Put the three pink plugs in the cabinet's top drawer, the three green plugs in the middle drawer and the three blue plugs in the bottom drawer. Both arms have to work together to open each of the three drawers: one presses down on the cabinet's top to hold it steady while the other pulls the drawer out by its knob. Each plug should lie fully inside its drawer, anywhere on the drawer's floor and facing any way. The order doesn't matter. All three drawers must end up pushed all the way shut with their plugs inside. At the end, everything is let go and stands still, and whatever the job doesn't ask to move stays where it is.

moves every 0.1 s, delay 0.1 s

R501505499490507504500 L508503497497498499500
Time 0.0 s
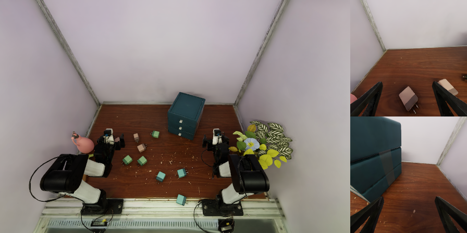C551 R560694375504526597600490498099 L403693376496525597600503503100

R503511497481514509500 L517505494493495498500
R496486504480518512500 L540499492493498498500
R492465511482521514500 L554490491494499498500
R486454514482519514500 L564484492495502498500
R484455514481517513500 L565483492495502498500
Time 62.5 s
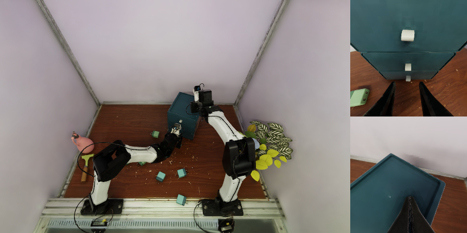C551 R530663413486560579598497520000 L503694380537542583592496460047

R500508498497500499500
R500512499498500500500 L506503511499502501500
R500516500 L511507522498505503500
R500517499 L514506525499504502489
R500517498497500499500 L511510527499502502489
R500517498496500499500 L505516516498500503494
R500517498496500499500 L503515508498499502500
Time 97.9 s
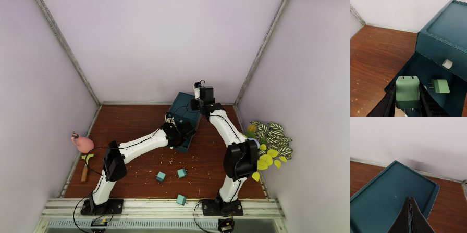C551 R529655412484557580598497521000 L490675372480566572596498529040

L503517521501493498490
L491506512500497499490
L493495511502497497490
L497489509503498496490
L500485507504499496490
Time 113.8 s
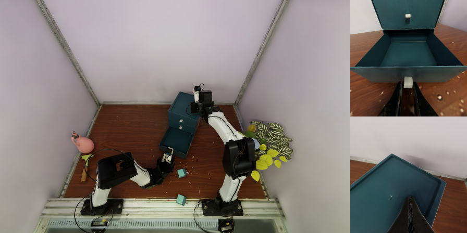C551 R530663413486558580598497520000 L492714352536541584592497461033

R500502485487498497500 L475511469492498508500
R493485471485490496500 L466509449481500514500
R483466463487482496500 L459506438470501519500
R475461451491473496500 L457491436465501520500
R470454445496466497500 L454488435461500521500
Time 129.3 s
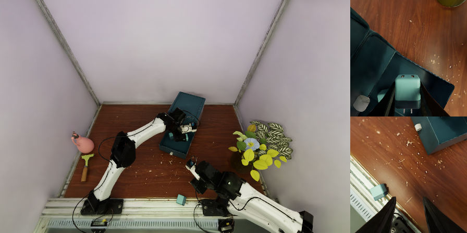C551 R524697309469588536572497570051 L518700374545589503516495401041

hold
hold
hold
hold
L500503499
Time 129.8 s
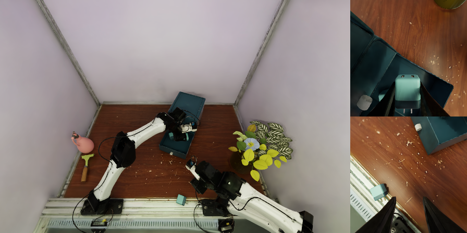C551 R524697309469588536572497570051 L518699375546589503515496401041

L499503499
L499503499
R490500495497494500500 L502504498500499500490
R480500490495488499500 L506504496
R474501479493484495500 L506502498
R470499471494482494500 L504501502501500499490
R465492464498479497500 L504513507503499497490
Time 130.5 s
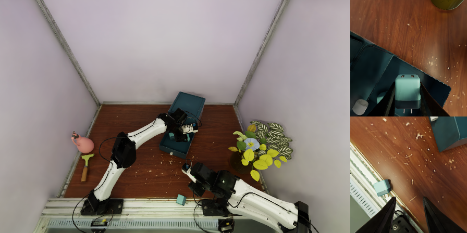C551 R520700303471592526562498579051 L520699373546589503514496401041

R464490460500479499500 L505524511504498496490
R468499466501483501500 L503542507502498497490
R470507475501487503500 L500549505501498499490
R479517490501493503514 L499542503500498500490
R488525499501496501514 L498535502499499501490
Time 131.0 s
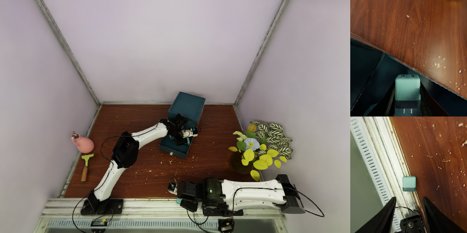C551 R509702286470594512533498594053 L521712373546588503513496401041

R496518503501499500508 L497517502
R499507502501500499500 L497504501
R498499502 L496500500
R498498502 L495501500
R498498502 L493501498498498501514
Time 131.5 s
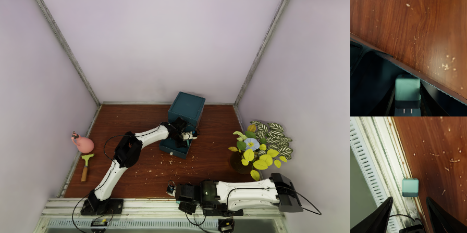C551 R509708286471595512532498595064 L521718373546589503513496401041

R498498502 L491502495497499503511
R498498503 L489489492496499504510
R498498502 L486474490495499505500
R498498502 L488458493497498503500
R498498502 L493442498
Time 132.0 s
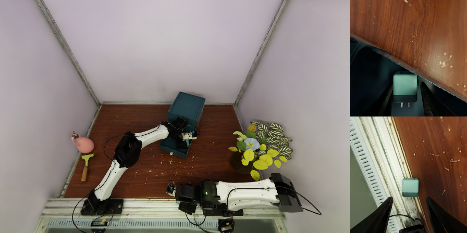C551 R509708286471595512532498595064 L520716372543590500513494401051

R498498502 L497433506505492495500
R498497502 L498428512510487490500
R498497501 L480434500512477486500
R498497501 L464442489514469483500
R499498501 L448457476513464483500
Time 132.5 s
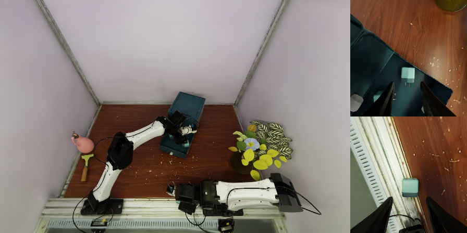C551 R509708286471595512532497595064 L516700371548587509524497403051

L448461477515462480500
L447471480515461479500
L444480482514461479500
L442490483514460479500
L442495484514460478500
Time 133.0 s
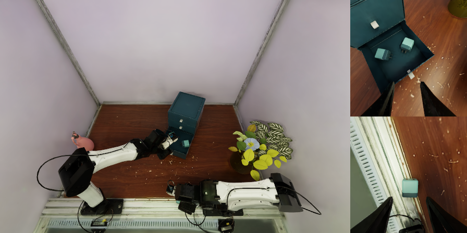C551 R508708286471595513532497595064 L490696353550579536558501419051

L442505484514462478500
L443511485513464478500
L452517486509473485500
L462520487506482491500
L479506498506488493500
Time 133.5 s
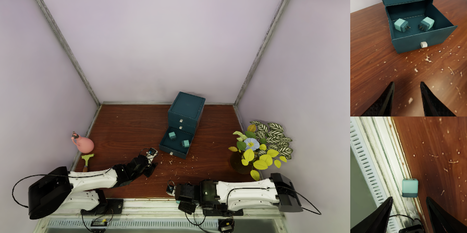C551 R508708286471595513532497595064 L467708339543570557581498441051

L489496504506491493500
L495488508506492493500
L496488507505493494500
L494491505504494496500
L494492505504494496500
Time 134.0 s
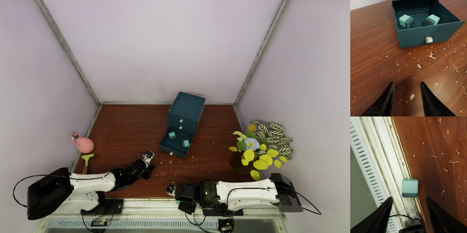C551 R508708286471595513532497595064 L464710338543567561584496445051

L494494504503495497500
L495498502502497499500
L497500501
hold
hold
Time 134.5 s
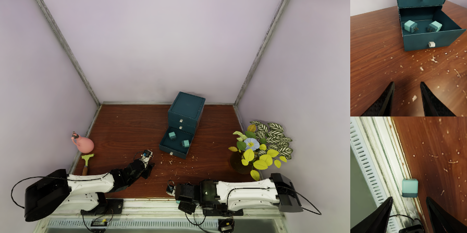C551 R508708286471595513532497595064 L462708339541564565586496449051

hold
hold
R492509502500500503500
R485517504501500506500
R485528504500500505500
R490536502
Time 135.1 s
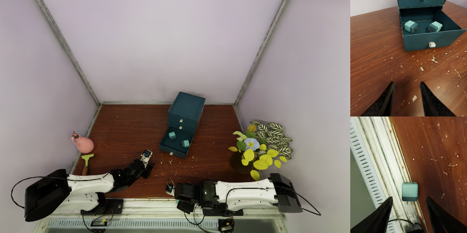C551 R506709287468594513533498595064 L462708339541564565586496449051

R495533500500500500500
R497527498499499500500
R500517498499500500500
R503510498499500499500
R504507497
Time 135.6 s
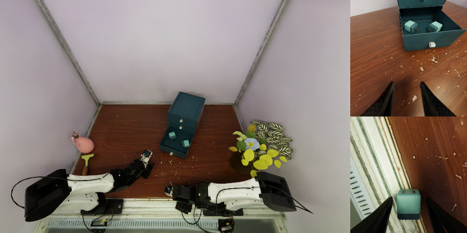C551 R505719288470594514533497594064 L462708339541564565586496449051

R505507497
R505507497499500499460
R505507497499500499460
R505507497499500499460
R505507498499500499461
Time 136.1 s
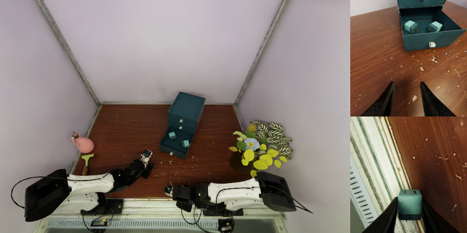C551 R505719288470594514533497594040 L462708339541564565586496449051

R505507498499500499461
R505507498499500498461
R505507498
R505507498
R505507498
R505507498
R508508498499500496490
R512509498499500495490
R516498498499501494490
R520488498499503492490
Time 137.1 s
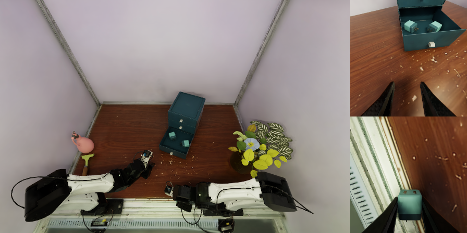C551 R505719288469594514533497594040 L462708339542564565586496449051

R517477512499512492490
R506467528499521494490
R493461545500530497490
R489462553501534497490
R491468555500536496490
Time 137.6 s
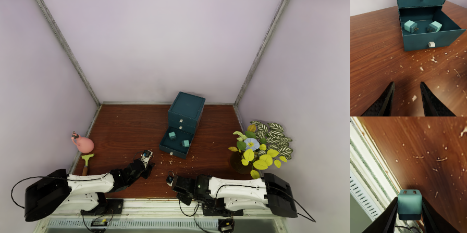C551 R507710297478596518553497585040 L462708339542564565586496449051

R492470555499537496490
R493473555499537496490
R492474555498538496490
R493476555498538496490
R495477555497539496490
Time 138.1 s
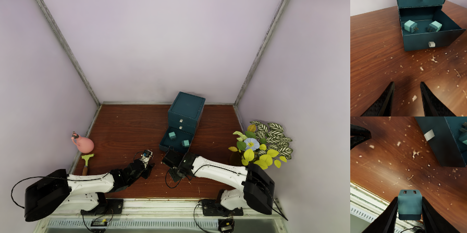C551 R501700321491597522586496551040 L462708339542564565586496449051

R497479554497539496490
R498481553497539496490
R498484551496539497490
R498486550494539497490
R496490550494539498490
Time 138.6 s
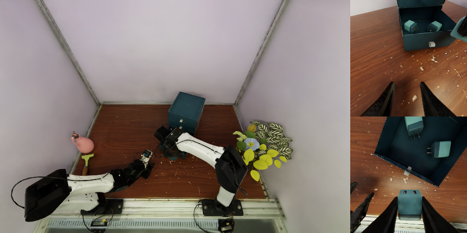C551 R496694346502598519600496505040 L462708339542564565586496449051

R494493551493538499490
R494501545495532500490
R493507539496526501490
R498515520497514500490
R500520506498505498490
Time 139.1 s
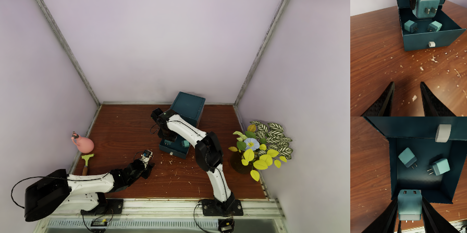C551 R491694369506599515594500466040 L462708339542564565586496449051

R503515497
R502509498
R501502500
hold
hold
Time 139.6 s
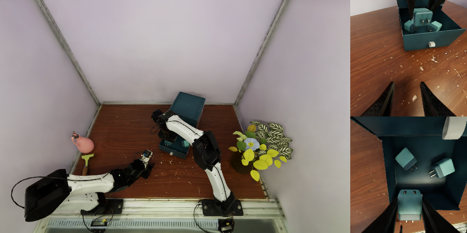C551 R491699369507599513593498463040 L462708339542564565586496449051

R502500499
R502500499
R502500499
R502500499
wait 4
R500499502
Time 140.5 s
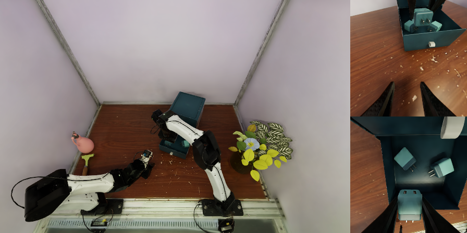C551 R492699369508599513593497463040 L462708339542564565586496449051

R500499502
hold
hold
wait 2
R508498501502500493490 L513489509507493493500
R516496503505501486490 L526479519513487487500
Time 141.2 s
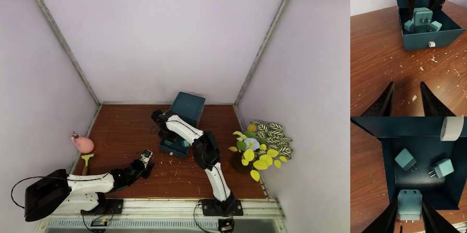C551 R492699370509599514593497463040 L462708339541564565586496449051

R516495504506501484490 L547477520518484483500
R513495503505500485490 L563472522522482480500
R504497503504499493490 L571474522522486482500
R498498504503499500490 L569479524520489487500
R495514505503499503490 L548484530512494490495
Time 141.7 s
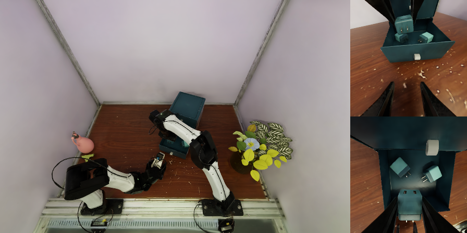C551 R495698372521596519592487462040 L483710341539550577589500455051

R492529507504499504490 L532490533506498493495
R495544504502499503490 L511491524503498495500
R497548502501499502490 L503494515501497497500
R498540501500499501490 L503496504501498498500
R499533499 L504496503
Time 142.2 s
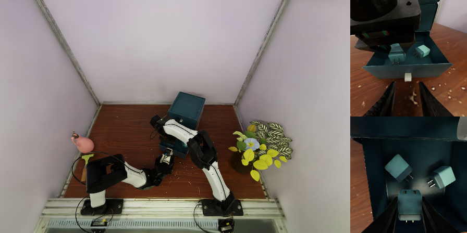C551 R495710372521596520592487462040 L491709349538543582591498459047

R500517498499499500490 L503496503
R501505497 L503496503
R501501497 L503496503
R501501497 L503496503
R503501496498499499514 L502497503
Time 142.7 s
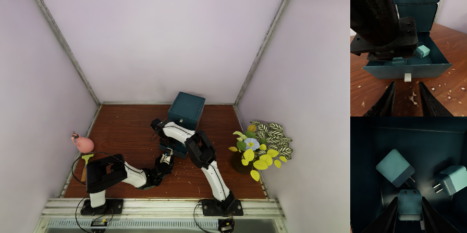C551 R495715372522596519591487462040 L492708349538543582591497459047

R504501494498499499511 L502498502
R506486491497499498510
R508471489496499497500
R509455489496499497500
R508444491497499498500
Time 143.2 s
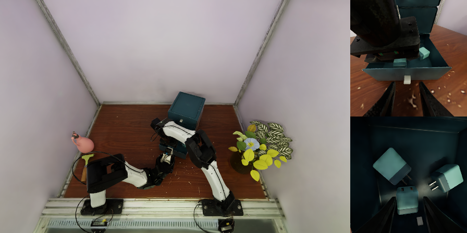C551 R496712371524596517591484462051 L492707350538542583592497460047

R511436492498497496500
R514431493499495495500
R517418501506491495500
R521409507511487494500
R522407520520482496500
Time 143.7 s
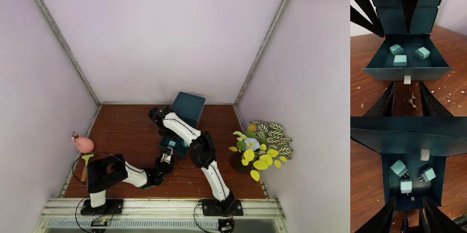C551 R496690373525595521592484466051 L492707350537542583592497460047

R521406532527478498500
R526413541531474499500
R528419550534473500500
R528434554534470502500
R523441558534467505500
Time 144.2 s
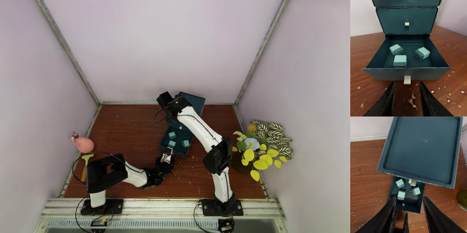C551 R506660384516583553599490486051 L492707350538542583592497460047

R523450561533466506460
R522453563534465508460
R524470564530470507468
R526483562526473507488
R516495543518482505500
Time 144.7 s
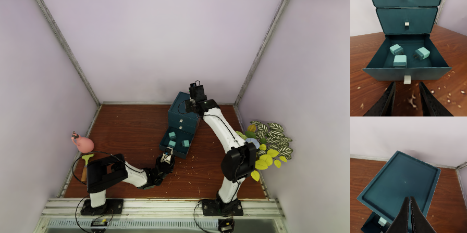C551 R526653405495566575599495511001 L492707350537542583592497460047

R507508525510490504500
R495509511506493503500
R487502505505493503500
R488493505506494502500
R489491505507494502500
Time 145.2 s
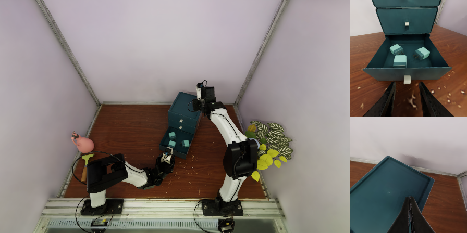C551 R534657412490562578599496515000 L492707350538542583592497460047

R490491504506495502500
R490492504506495502500
R492492503505496502500
R493493502504497502500
R496493501503498501500
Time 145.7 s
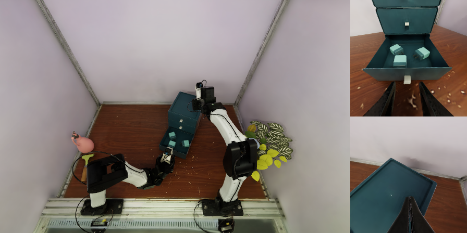C551 R532657413487559580598497519000 L492707350538542583592497460047

R498494500
R500496499
R501497498
R501498498
R501498498
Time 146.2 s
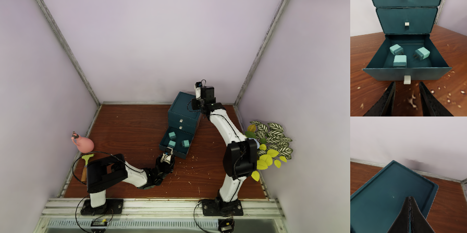C551 R531656413485558580598497520000 L492707350538542583592497460047

R501497498
R501497498
R501497498
R501497499
R501498499
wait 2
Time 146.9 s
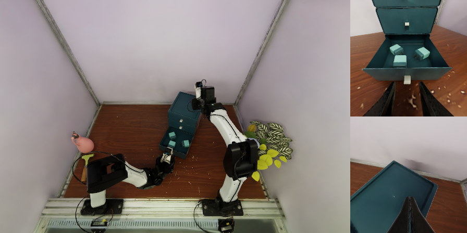C551 R531655413485557581598497520000 L492707350538542583592497460047

hold
R500512499494500499500 L505502508500502500500
R499524499489499498500 L511502515500504501500
R499523502492499498500 L514504524499504502500
R498519508498500499500 L513503530499504503500
R499522508 L514503536499503503500
R499525508 L516505540499503504500
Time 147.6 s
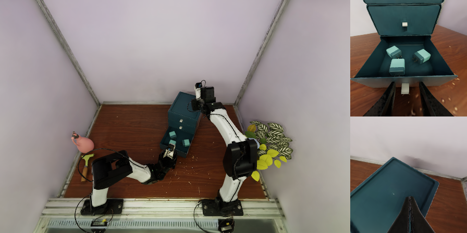C551 R531657412485560578598497520000 L496709357538543582591496459047

R499526507 L517505543499503504500
R498523508 L516505544499503504500
R498524507499500500500 L516504544499503503500
R499525506 L516504545499503503500
R499523505497500500500 L514503541499502502500
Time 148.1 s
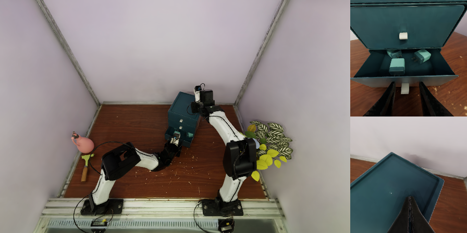C551 R531663412485560578598497521000 L504709376538543582591497459047

R500521503496500499500 L512503537499502502500
R500521502495500499500 L508502528
R500521502495500499500 L506502521500501502500
R500521502495500499500 L504502517
R500521502495500499500 L504502516
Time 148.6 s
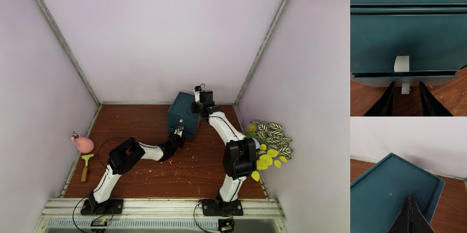C551 R531663413485559579598497520000 L509709388538543582591496460047

R500521502495500499500 L502498511501500500500
R500521502495500499500 L500495507502499499500
R500520501494500499500 L498494505
R501520499494500499500 L499495505
R501520496493500499500 L499495505
